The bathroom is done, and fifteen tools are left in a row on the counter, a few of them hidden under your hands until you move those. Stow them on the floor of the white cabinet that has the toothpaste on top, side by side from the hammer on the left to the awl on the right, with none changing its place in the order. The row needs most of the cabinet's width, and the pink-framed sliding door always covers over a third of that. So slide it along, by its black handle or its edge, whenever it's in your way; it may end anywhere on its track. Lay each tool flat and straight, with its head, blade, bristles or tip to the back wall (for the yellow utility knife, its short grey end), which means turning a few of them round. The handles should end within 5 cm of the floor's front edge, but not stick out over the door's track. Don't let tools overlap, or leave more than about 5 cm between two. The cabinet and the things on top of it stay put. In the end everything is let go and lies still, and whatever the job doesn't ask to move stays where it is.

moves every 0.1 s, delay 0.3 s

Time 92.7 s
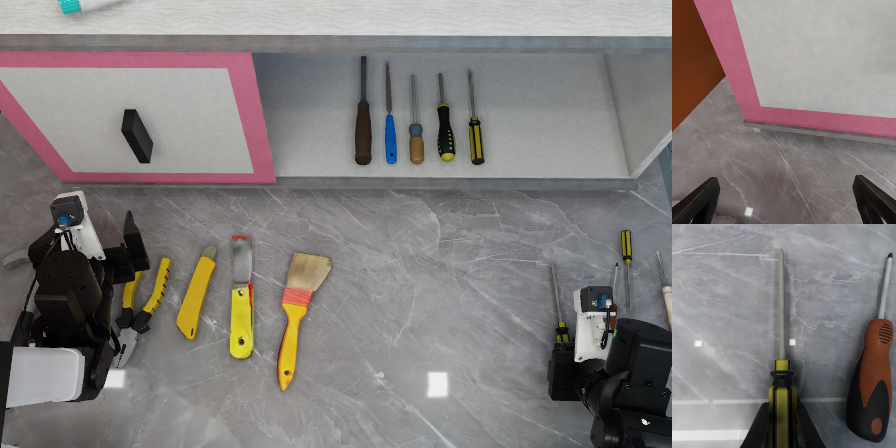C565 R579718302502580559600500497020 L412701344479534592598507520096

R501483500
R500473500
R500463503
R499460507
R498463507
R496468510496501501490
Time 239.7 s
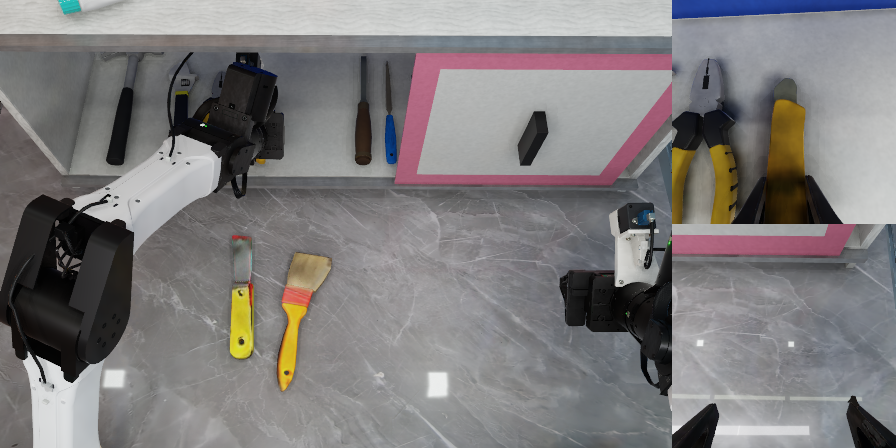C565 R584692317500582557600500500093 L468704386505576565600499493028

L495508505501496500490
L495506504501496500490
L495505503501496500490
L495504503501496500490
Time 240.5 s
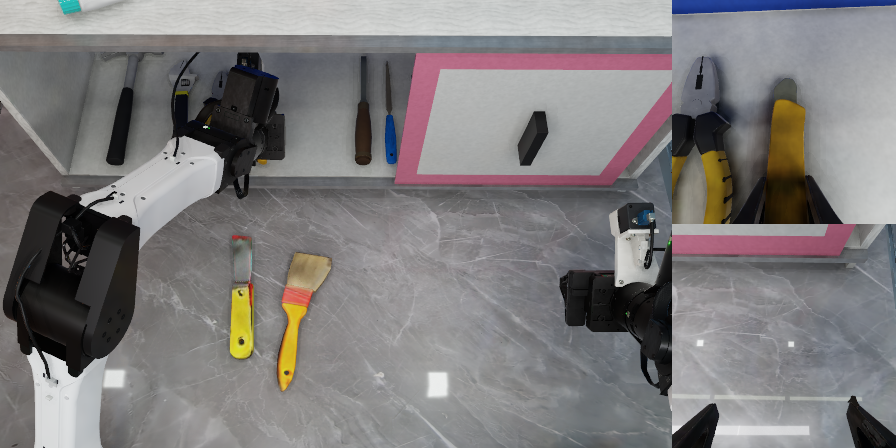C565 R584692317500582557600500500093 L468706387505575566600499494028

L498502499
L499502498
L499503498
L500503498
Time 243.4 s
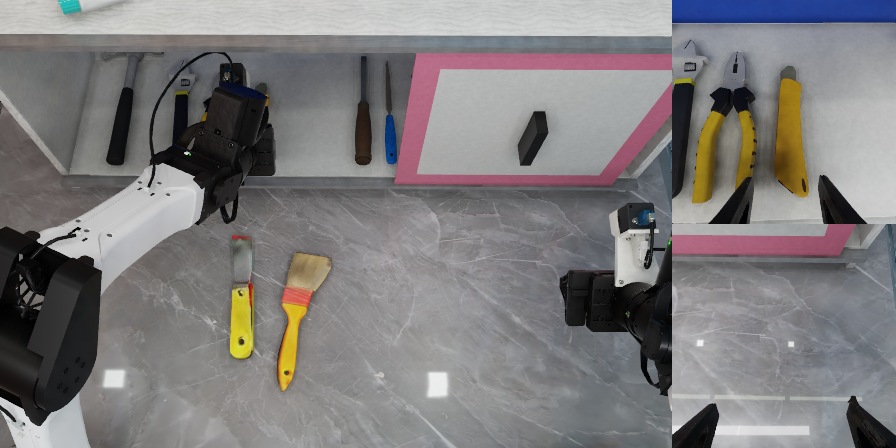C565 R584692317500582557600500500093 L466698375504572569600498497047

L502483465505498497500
L504485466505498497500
L502489466504497497500
L500492465504497498505
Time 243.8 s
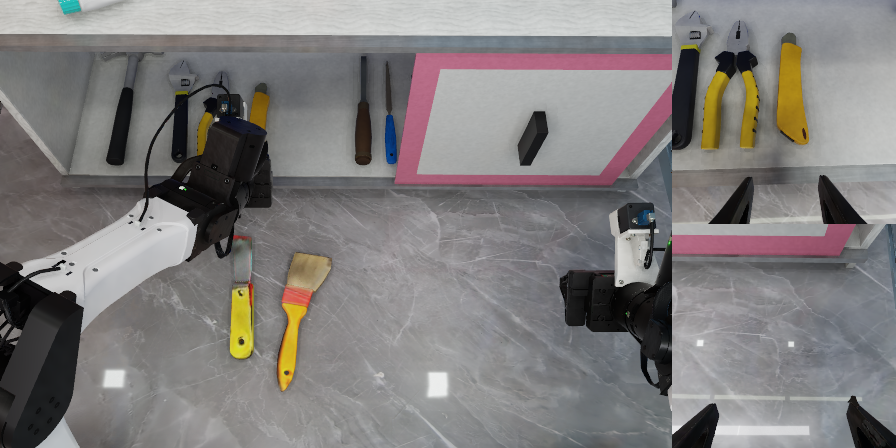C565 R584692317500582557600500500093 L465698362503572569600499496047

L500493466504496498505
L500494466504496498505
L500494466504496498500
L498495466503496498500
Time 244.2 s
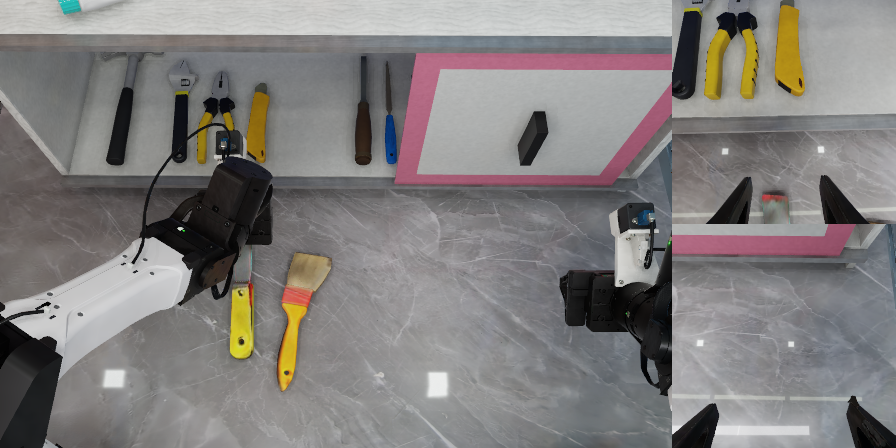C565 R584692317500582557600500500093 L465701350502573568600499497050

L498496466503496498500
L497498465502496498500
L496500463501496499500
L496502463501496499505
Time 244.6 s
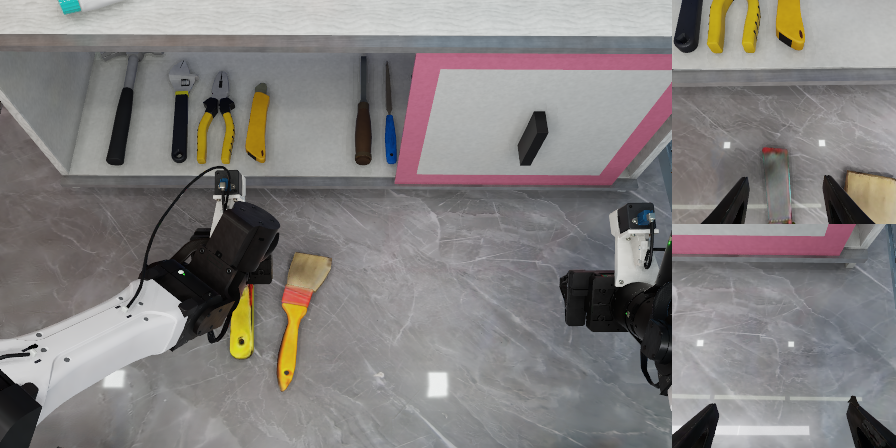C565 R584692317500582557600500500093 L465703338501574567600500499054

L495503464501495500505
L495507469501495500500
L494510474500495500500
L494512482501495499500
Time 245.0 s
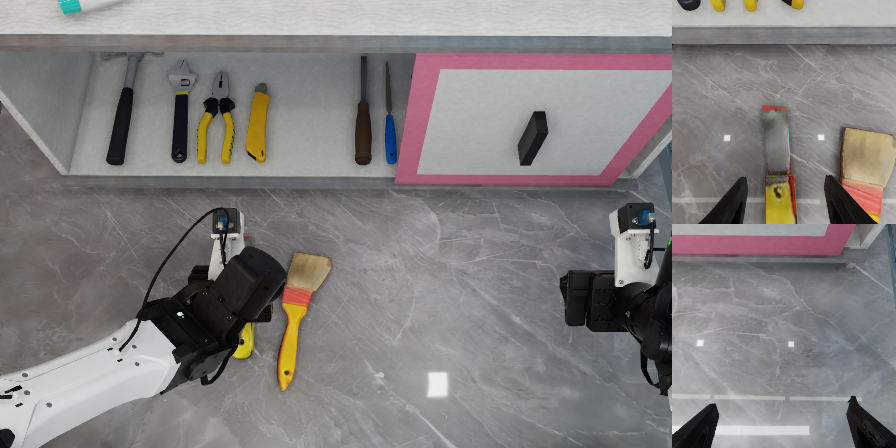C565 R584692317500582557600500500093 L465706324501575566600500499058

L495512488502496499500
L498507494503497499500
L500506499504498499500
L501506501503498499500
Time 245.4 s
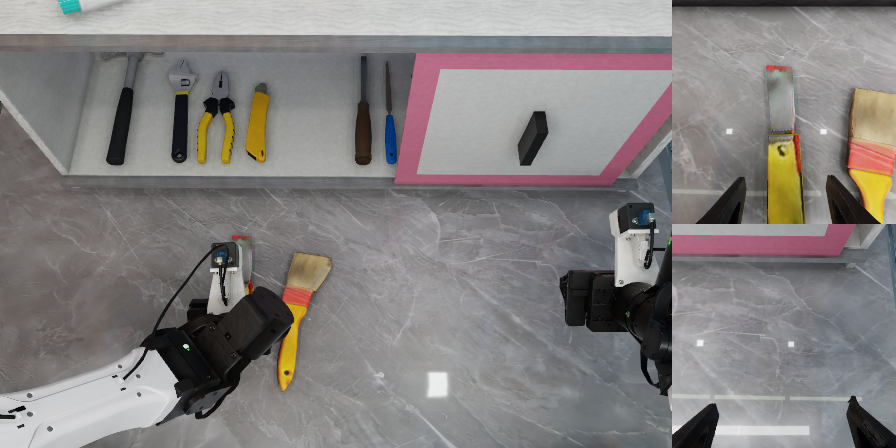C565 R584692317500582557600500500093 L464711317498576565600501502058

L501507501503499499500
L501505501
L502503501503500499500
L502503502503499499500
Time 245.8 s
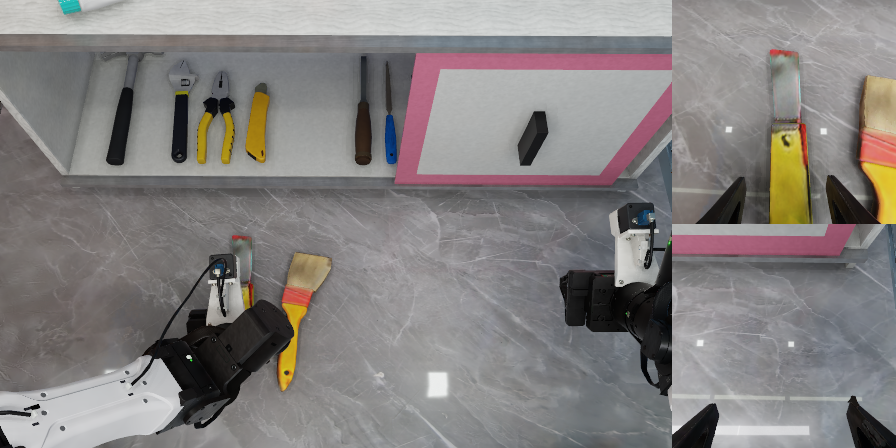C565 R584692317500582557600500500093 L463715315498576565600500503058

L502505502
L501505502
L500502502
L501498502
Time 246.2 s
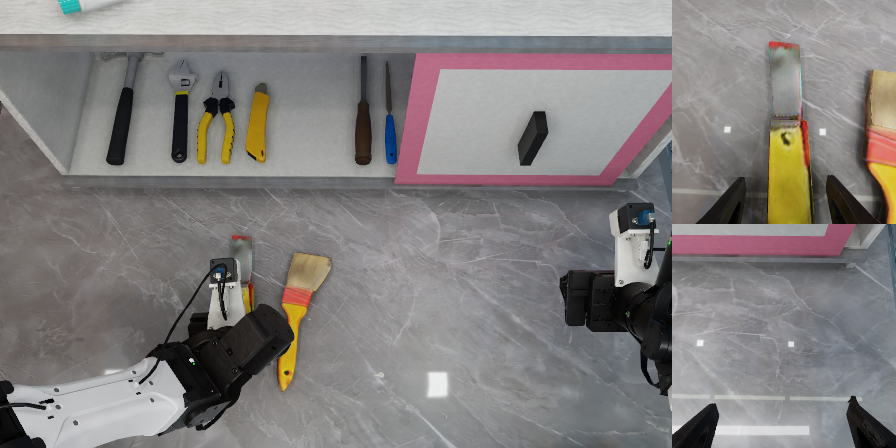C565 R584692317500582557600500500093 L463718315498576565600499504058

L500497501
L499498501
L499498500
L499498500
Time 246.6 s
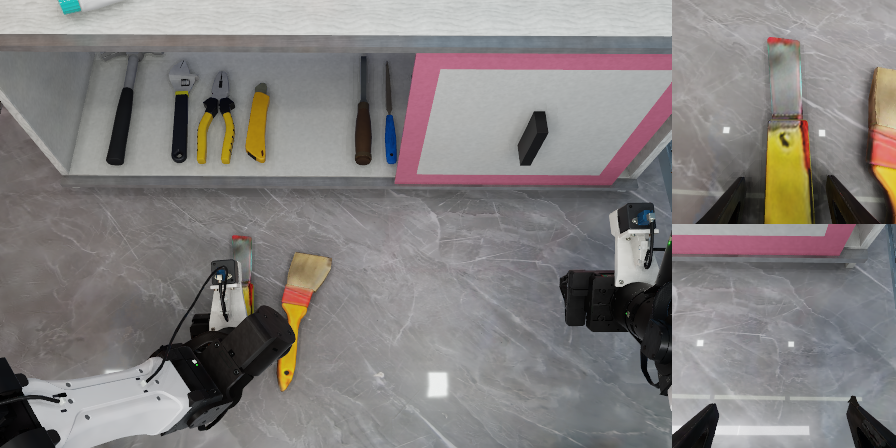C565 R584692317500582557600500500093 L464719315498575566600499504058

L500498500
hold
hold
hold
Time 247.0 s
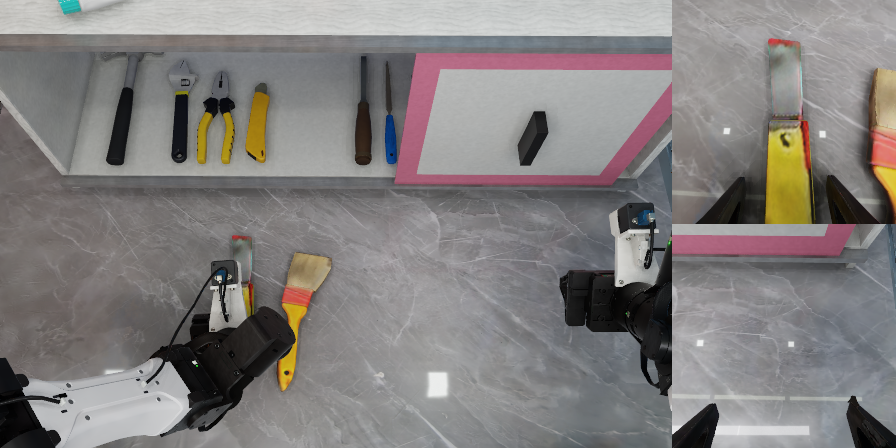C565 R584692317500582557600500500093 L463719315498575567600499504058

L500499500500501500460
L500499500500501500460
L500499500500501500473
L500499500500500500481
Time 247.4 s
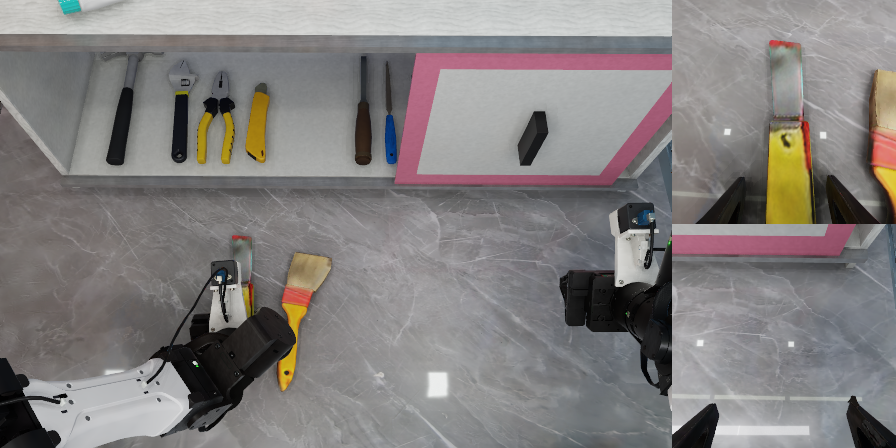C565 R584692317500582557600500500093 L463719315498574567600499504041

L500499500500500500481
L500499500500500500481
L500491500
L500483500
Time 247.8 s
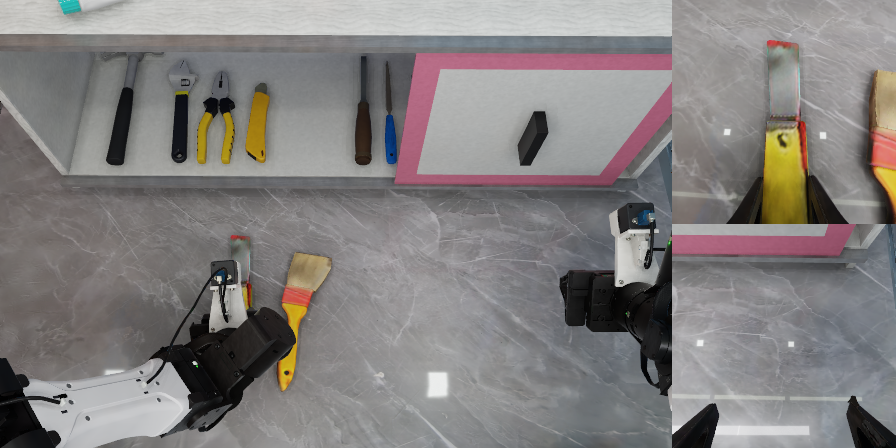C565 R584692317500582557600500500093 L463719315498574567600499504032

L501473502
L503465505
L505462510
L504462512
L502467515
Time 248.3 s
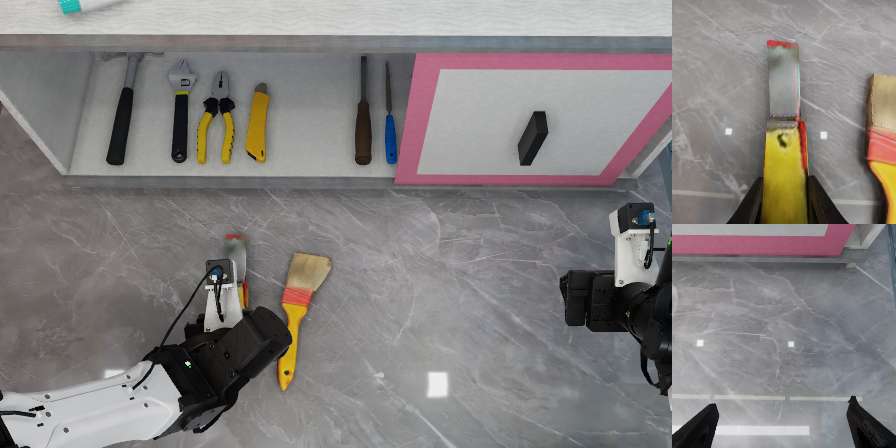C565 R584692317500582557600500500093 L463714315498574567600499504032

L503470517498501502490
L504480512497502501490
L504488506497503501490
L504496501497503501490
